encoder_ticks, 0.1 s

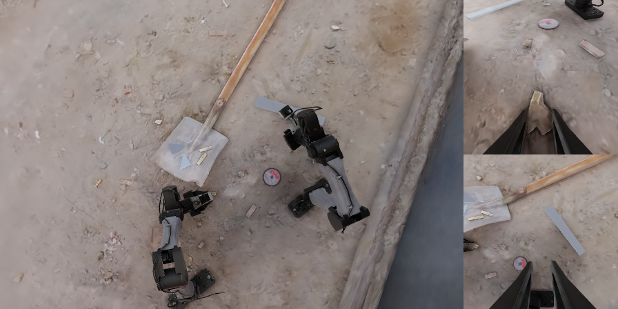R joints -13 71 85 -75 -6 -11, 273 -357 272, 49 1 -87, 0 -100 -1, 30. L joints -26 114 57 -14 52 69, 268 38 13, -18 -78 -59, -97 24 -2, 38. Camera 202 -43 1484, 10 -8 -99, -60 -80 0
1899,2852,3020,1192,1979,1917,30,1747,3341,2695,1884,2643,2832,38

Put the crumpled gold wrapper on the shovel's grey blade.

1899,2852,3020,1192,1979,1917,30,1746,3337,2694,1863,2627,2828,18
